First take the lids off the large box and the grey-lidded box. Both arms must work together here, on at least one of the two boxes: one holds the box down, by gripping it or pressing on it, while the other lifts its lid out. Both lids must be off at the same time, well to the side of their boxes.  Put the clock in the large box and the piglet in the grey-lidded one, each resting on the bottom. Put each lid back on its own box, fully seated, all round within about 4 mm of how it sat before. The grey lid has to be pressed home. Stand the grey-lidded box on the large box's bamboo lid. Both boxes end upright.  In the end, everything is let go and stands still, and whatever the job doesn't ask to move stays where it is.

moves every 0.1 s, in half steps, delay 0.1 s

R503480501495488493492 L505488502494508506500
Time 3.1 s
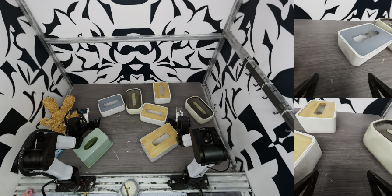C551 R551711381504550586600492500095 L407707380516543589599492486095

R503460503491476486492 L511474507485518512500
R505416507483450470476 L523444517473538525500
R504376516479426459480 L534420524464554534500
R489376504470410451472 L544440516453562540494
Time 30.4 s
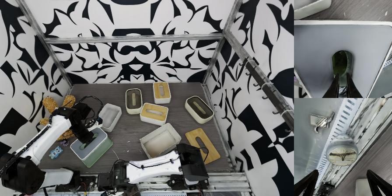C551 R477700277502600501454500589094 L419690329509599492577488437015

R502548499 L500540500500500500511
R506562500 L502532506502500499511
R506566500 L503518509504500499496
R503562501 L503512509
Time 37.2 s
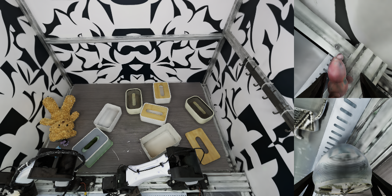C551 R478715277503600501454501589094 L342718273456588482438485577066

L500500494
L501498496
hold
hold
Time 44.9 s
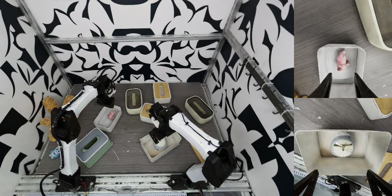C551 R520687334497600504584500554094 L435695391507599516594499467044

R495494504 L475500437469500513500
R492492507506500504500 L482502456480500509500
R493492509506500504500 L485502469488500509500
R492494507506500504500 L488500479492500507500
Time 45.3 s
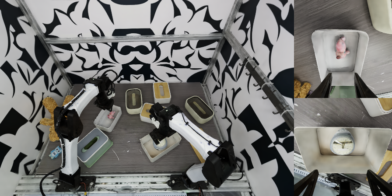C551 R520687333498600502584500554094 L433695385503600502594498467044

R494494506 L489500481492500507500
R495496504 L490500484493500505500
R498500505 L494500489
R497500503 L496500495
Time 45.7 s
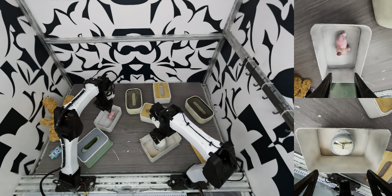C551 R520686333497600504584500554094 L432695383500600498595499467044

hold
hold
hold
hold
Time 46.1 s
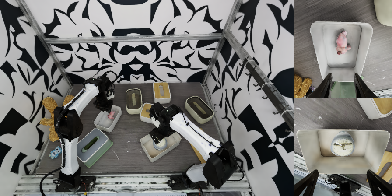C551 R520686334497600505584500554094 L432695382500600498594499467044

R523502500499502498493 L496490484500504500494
R547504500499504498493 L494480466500506500494
R596510499497506497478 L483462425502514499483
R634518494492506495482 L475436396506520498487
R658524490489504493472 L471436372511526496486
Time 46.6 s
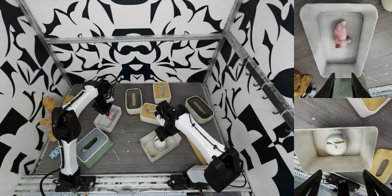C551 R529685336496600507588500548076 L429695374498600493593499464029

R660526484487498494481 L469450369513530495493
R654536480485494495470 L469482362509532497489
R648546480484490497479 L469500369508532497493
R634574481485488499477 L473506380508530497493
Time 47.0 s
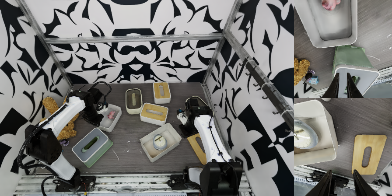C551 R556687337499600506594499535038 L423688350499600495587499451014

R623598487485488499487 L475504390508528497500
R600620494487488500483 L483500419509524497500
R585624501491488499489 L487502441508518497500
R564604507497490497493 L493502469504512499500
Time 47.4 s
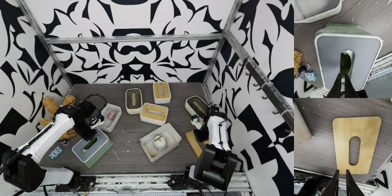C551 R576701334498600499595502532013 L419688332499600498580499440008

R550580508499492496500 L496504484
R530548506501492496500 L501502496
R517530500499492498500 L501502496
R505520492496494499500 L501502496
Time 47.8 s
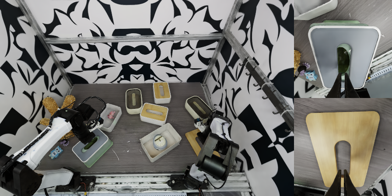C551 R584711336500600501594500533008 L418689329499600499578500437008

R499520485492494501500
R495520481491496503500
R494520479489496504500
R495516481491498503500
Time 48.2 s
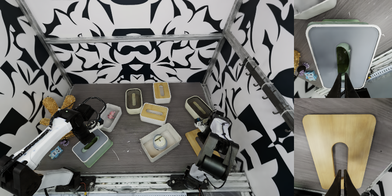C551 R584712337501600501594499534008 L418689329499600498577499437008

R497510486492498503500
R499504492
R498502494
R499500496
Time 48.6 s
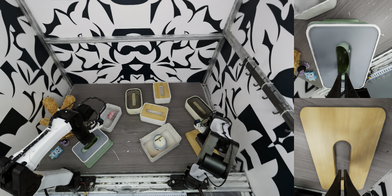C551 R584714335500600498593501536008 L418689329499600499577500437008

R497498497
hold
hold
hold
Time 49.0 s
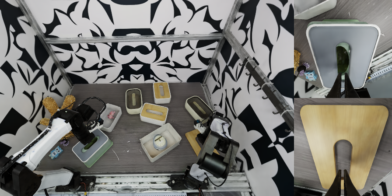C551 R584714335499600498593502536008 L418689329499600499577500437008

hold
hold
hold
R503510501 L500514500
R504522501 L502528499
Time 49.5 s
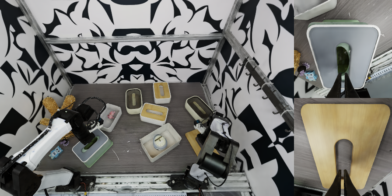C551 R584714334499600497593502536008 L418689329500600499577500437008

R504534501 L502542499
R503542501 L501544504
R504538505 L503536508
R505532509505500496500 L504528511506498498500
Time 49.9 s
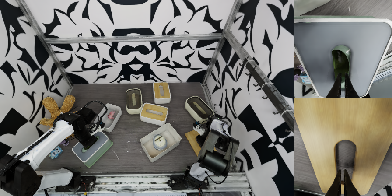C551 R583718333498600495594504535008 L418696327499600497577499436008

R508520510505500496500 L504514511506498498500
R505512509505500496500 L503506509
R505508509505500496523 L501502508504498499519
R505510507503500497523 L501502504502498499519
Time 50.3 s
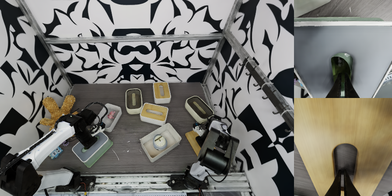C551 R583721333498600496594503535012 L418698328499600498577500436010

R504510505503500497513 L501502502500498500513
R504510505503500497508 L501502502500498500513
R504492505503500497508 L501486502500498500513
R504472505503500497508 L501470502500498500513
R505428507503500497508 L503460520500496500513
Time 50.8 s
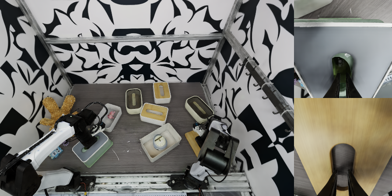C551 R583721333498600496594503535022 L418698328499600499577500436013

R505382509505500496508 L508452540500492500513
R499352509505498496508 L515466577498484501513
R483348495502498499508 L520484603496478501513
R463388481495494504508 L521494622496472501513
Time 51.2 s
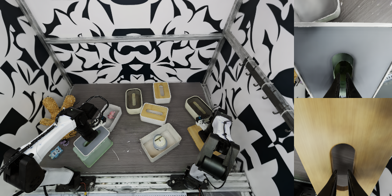C551 R586704337501600501594498535022 L421693337500600500579500438013

R451424475491488505508 L522496632500470500513
R432452478489462504508 L524494636502470499513
R424458485490440502508 L524494638502468499513
R408464493493418498508 L524496630500468500513
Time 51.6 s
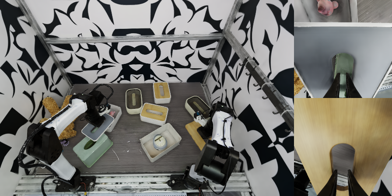C551 R579692336500600497589502546022 L426693358499600499586501449013

R396472495495406498508 L520498618497470499513
R387480494497400497508 L510516579496474499513
R387486494497400499508 L502532546494480500513
R387490494497402499508 L495546508492486501513
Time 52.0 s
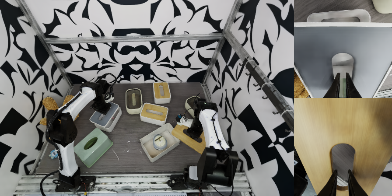C551 R558689336503600493551504586022 L430696378499600501592501461013

R388492496496402499508 L494550500494490500513
R387492499495402498508 L493538498496492499513
R388492502495402498508 L494524502497494499513
R391494503496404499508 L496508508501496497513
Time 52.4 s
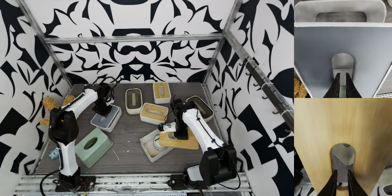C551 R538689335507599493499508600022 L429701377498600499593501463013

R393492503496406499508 L496506506499496498513
R416496503497422499508 L496506501497496499513
R437500504497436499508 L496504501497496499513
R467516502500462500508 L498504501497496499513
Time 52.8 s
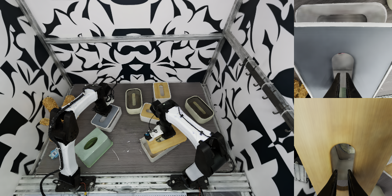C551 R523690334510599493457511590022 L429701378499600500593501463013

R479528506501478502508 L498504501497498499513
R487524505503488501508 L500504500497498499513
R492518503503492501508 L500504500498500501513
R492508503503494501508 L502500499498500501513
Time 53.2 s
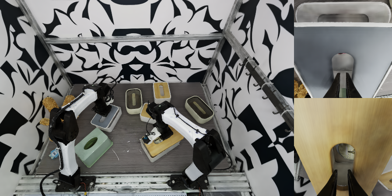C551 R521692335511599494451511586022 L429702378499600499594500465013

R494504502503496501508 L502498499500500500513
R496504499500496500508 L500496500500500500513
R496504499500496500508 L500496500500500500513
R497504499500496500508 L500496500500500500513
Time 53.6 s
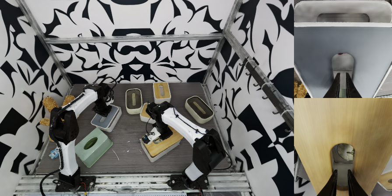C551 R521693335510599495450510586022 L429703378499600498594500465013

R497504499500498500508 L500496500500500500513
R500502500500498500508 L500498500500500500513
R500500500500500500508 L500500500500500500513
R500500500500500500508 L500500500500500500513
